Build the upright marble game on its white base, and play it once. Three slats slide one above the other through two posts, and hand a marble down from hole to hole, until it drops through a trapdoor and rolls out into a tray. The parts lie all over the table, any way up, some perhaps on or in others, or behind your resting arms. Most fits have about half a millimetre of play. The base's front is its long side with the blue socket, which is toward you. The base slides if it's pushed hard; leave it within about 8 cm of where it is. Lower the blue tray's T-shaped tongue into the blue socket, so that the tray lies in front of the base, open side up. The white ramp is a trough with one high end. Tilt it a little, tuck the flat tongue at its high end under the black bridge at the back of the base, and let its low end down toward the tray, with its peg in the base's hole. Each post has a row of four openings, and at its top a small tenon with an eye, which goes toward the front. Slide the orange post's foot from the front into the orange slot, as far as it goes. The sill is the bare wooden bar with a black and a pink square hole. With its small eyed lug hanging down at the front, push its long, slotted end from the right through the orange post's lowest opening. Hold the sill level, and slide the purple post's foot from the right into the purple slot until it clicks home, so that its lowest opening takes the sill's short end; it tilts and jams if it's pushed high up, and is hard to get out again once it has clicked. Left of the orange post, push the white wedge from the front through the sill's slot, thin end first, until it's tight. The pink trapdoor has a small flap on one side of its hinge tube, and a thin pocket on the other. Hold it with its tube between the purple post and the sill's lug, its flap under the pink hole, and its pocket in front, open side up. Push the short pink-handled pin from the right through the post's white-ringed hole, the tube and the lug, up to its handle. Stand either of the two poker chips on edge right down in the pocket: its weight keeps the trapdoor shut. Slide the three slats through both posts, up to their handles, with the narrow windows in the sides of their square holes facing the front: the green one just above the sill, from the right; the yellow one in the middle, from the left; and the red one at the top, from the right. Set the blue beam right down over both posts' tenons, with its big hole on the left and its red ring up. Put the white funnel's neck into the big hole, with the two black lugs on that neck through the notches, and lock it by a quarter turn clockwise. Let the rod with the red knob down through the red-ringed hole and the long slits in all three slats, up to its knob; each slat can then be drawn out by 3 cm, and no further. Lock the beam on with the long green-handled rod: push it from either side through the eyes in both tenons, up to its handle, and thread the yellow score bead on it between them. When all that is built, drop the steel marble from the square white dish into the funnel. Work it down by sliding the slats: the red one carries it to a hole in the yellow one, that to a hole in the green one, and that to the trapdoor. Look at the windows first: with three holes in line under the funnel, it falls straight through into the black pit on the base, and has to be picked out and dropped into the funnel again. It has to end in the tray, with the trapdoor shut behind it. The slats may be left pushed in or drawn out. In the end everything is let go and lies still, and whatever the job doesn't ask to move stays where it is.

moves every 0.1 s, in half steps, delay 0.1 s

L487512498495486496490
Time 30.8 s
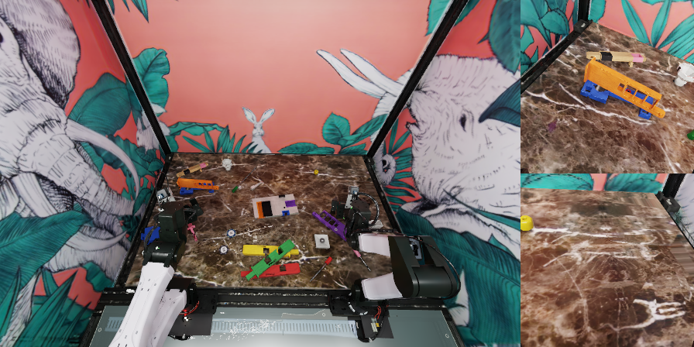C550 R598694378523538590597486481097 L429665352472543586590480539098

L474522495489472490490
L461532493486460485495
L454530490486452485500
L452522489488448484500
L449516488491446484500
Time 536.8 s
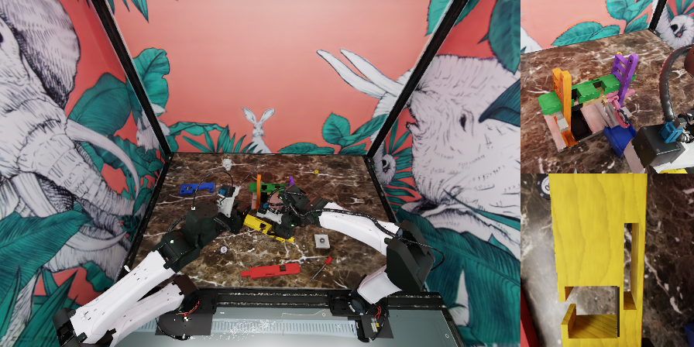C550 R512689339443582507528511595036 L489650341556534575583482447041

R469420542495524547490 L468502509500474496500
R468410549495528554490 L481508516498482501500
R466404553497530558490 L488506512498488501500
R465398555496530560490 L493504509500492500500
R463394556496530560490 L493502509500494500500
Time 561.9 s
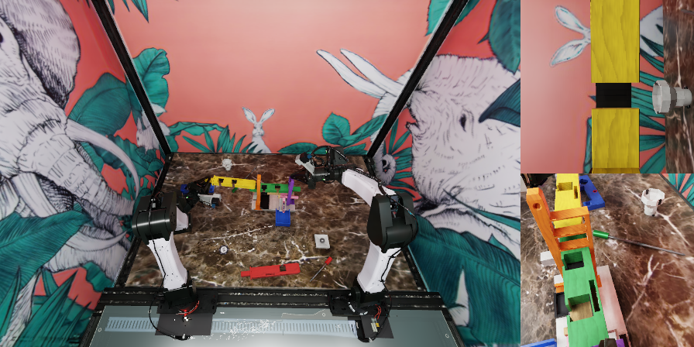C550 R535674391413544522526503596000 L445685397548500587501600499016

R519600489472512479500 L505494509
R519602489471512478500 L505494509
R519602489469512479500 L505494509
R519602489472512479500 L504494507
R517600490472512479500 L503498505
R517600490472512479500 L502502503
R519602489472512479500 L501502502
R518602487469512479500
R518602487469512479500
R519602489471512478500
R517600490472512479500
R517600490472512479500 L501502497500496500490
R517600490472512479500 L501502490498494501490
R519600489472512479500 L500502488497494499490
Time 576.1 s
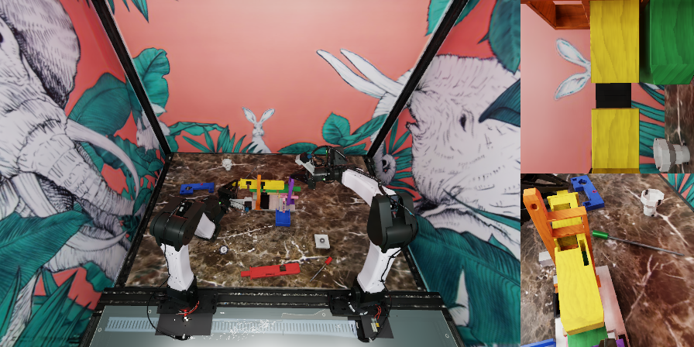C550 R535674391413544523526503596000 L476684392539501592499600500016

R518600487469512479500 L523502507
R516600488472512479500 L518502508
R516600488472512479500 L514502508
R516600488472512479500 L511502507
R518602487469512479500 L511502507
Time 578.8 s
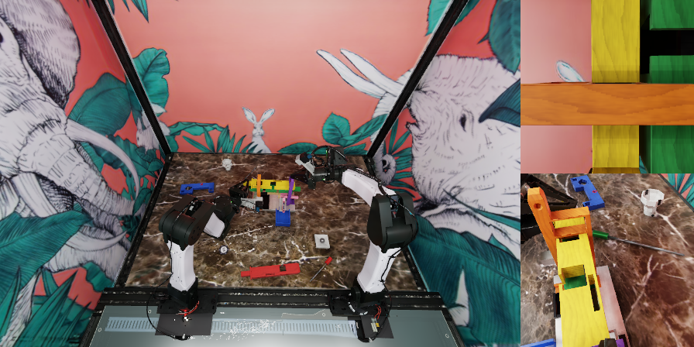C550 R535674391413544523526503596000 L488684393542501591500600499016

R516600488471512478500
R518602487469512479500
R518602487469512479500
R517600490472512479500
R516600488472512479500
R516600488472512479500
R518600487469512479500 L498502501499500498517
R518602487469512479500 L500502500499500498517
R518602487469512479500 L499504498500500500510
R516600488472512479500 L498508497
R517600490472512479500 L498508497
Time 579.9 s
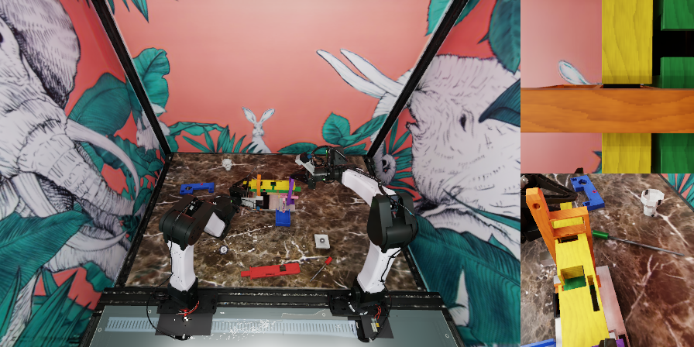C550 R535674391413544523526503596000 L488683393542500591501600500032

R516600488471512478500 L498508497
R518600487469512479500 L498508497
R518600487469512479500 L498508497
R516600488472512479500 L498508497
R516600488472512479500 L498508497
R516600488472512479500 L498508497
R518600487469512479500 L498508497
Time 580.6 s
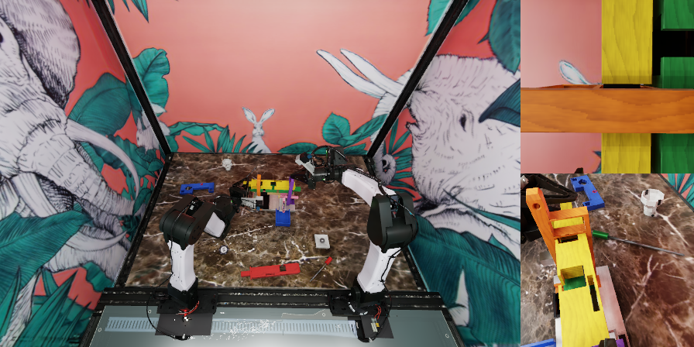C550 R535674391413544523526503596000 L488683393542499591501600500032

R518602487469512479500 L498508497
R518600487469512479500 L498508497
R517600490472512479500 L499506498
R516600488472512479500 L499504498
R516600488472512479500
R518600487469512479500
R518602487469512479500 L484502500
R518600487469512479500 L472502500
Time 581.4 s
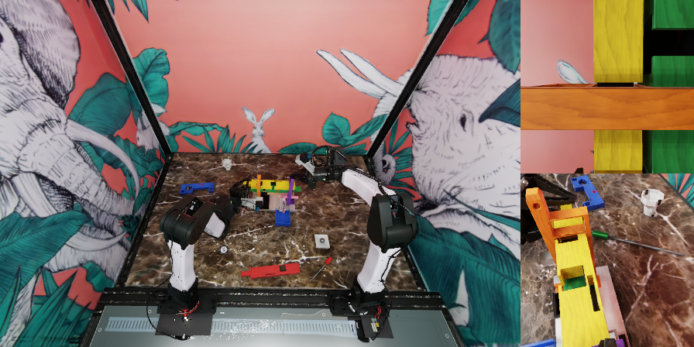C550 R535674391413544523526503596000 L488684393542500591501600499032

R516600488472512479500 L464500502
R516600488472512479500 L473492502
R516600488472512479500 L481486499
R518602487469512479500 L486484496504504500500
R518602487469512479500 L484484496
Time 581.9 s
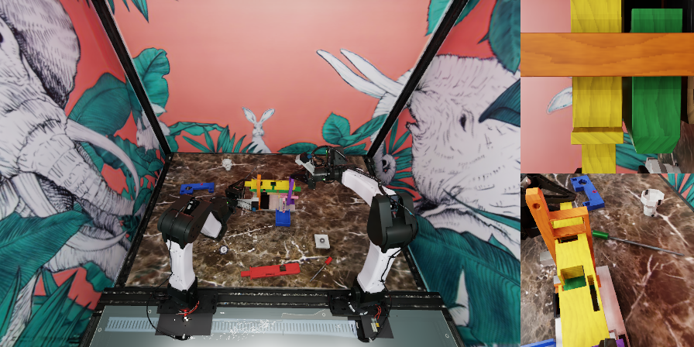C550 R535674391413544523526503596000 L483686393541502591500600497032

R518600487469512479500 L479484496
R516600488472512479500 L477484497
R516600488472512479500 L476482498
R516600488472512479500 L480482498502500499467
R518602487469512479500 L487480498503502498467
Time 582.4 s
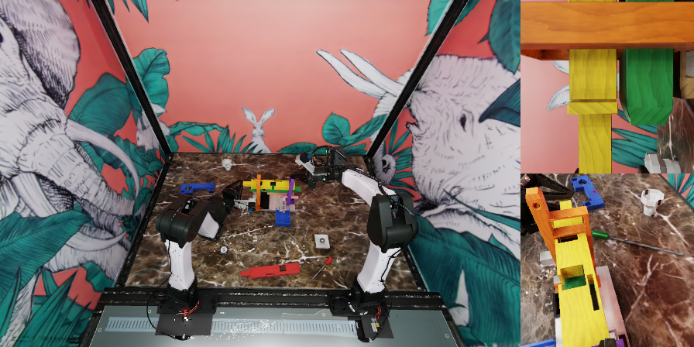C550 R535674391413544523526503596000 L479687392541503591500600497013

R518602487469512479500 L497476499503502498487
R518600487469512479500 L499476498
R516600488472512479500 L497476499
R516600488472512479500 L497478499
R516600488472512479500 L497478499
R518602487469512479500 L497480499
R518602487469512479500 L497480499
R518600487469512479500 L497480499
R516600488472512479500 L497480499
R516600488472512479500 L497480499
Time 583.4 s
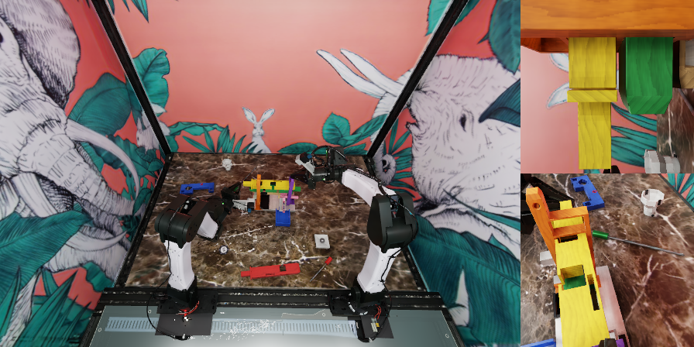C550 R535674391413544523526503596000 L479687392542502591500600498000

R516600488471512478500 L497482499
R518602487469512479500 L498490501
R518602487469512479500
R517600490472512479500
R516600488472512479500
R517600490472512479500
R518600487469512479500 L498496501
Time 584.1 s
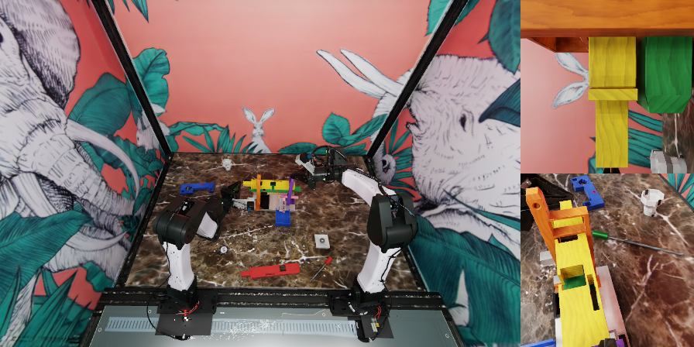C550 R535674391413544523526503596000 L479685392542501591500600499000

R518602487469512479500 L500494500
R518600487469512479500 L500494500
R516600488472512479500 L500496500
R517600490472512479500
R516600488471512478500
R518600487469512479500 L506498499
R518600487469512479500 L512498500
R516600488472512479500 L513498499
R516600488472512479500 L516498500
R516600488472512479500 L521498500
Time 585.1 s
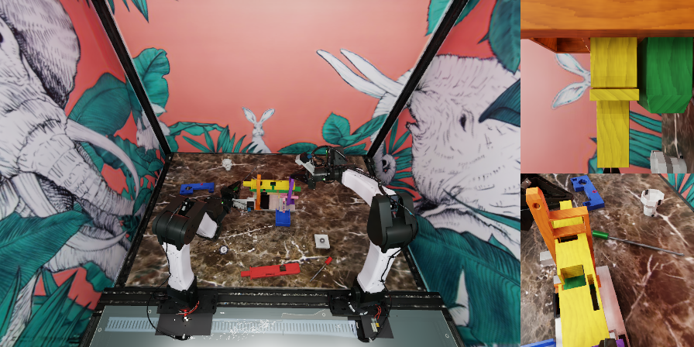C550 R535674391413544523526503596000 L480685392543501590500600499000

R518602487469512479500 L517498502
R518602487469512479500 L515498503
R518602487469512479500 L518498503
R516600488472512479500 L519498505
R516600488472512479500 L521498504
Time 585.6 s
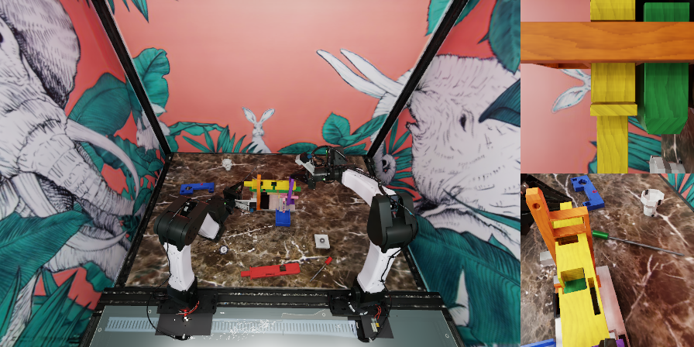C550 R535674391413544523526503596000 L482685391543501590500600498000

R518600487471512478500 L520498507
R518600487469512479500 L519500505
R518600487469512479500 L519500505
R516600488472512479500 L522502506
R516600488472512479500 L519502505
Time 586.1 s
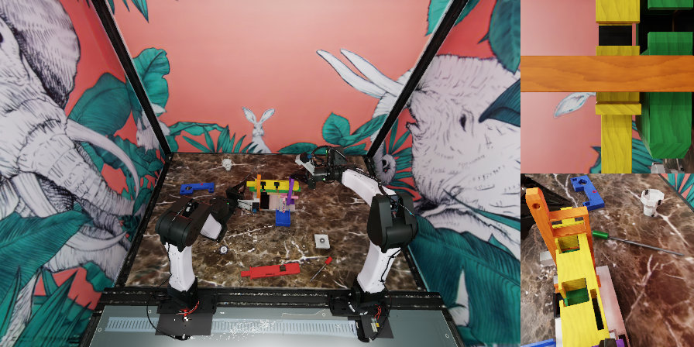C550 R535674391413544523526503596000 L485684391543501590501600499000

R516600488472512479500 L516504507
R518602487469512479500 L509506507
R518602487469512479500 L509506507
R518600487469512479500 L509506507
R516600488472512479500 L509506507
R516600488472512479500 L509506507
R516600488471512478500 L508506505
R518602487469512479500 L508506505
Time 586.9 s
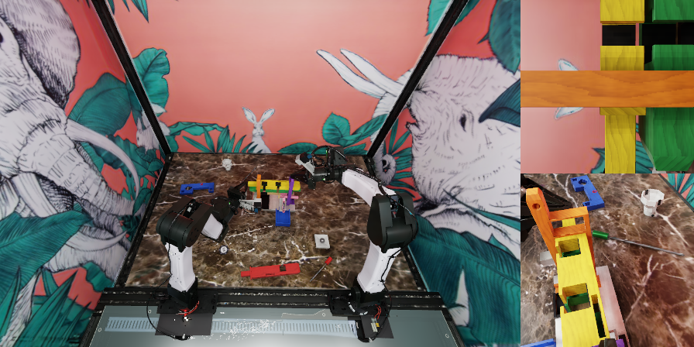C550 R535674391413544523526503596000 L486683391542500591501600499000

R518600487469512479500 L508508505
R516600488472512479500 L506508503
R516600488472512479500 L506508503
R518600487471512478500 L506508503
R518600487469512479500 L506508503
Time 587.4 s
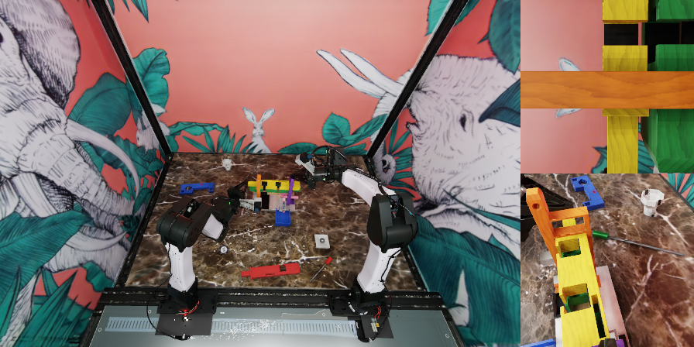C550 R535674391413544523526503596000 L486683391542500591501600499000

R518602487469512479500 L506508503
R516600488472512479500 L506508503
R516600488471512478500 L505508501
R516600488471512478500 L504506500
R518600487471512478500 L504504500
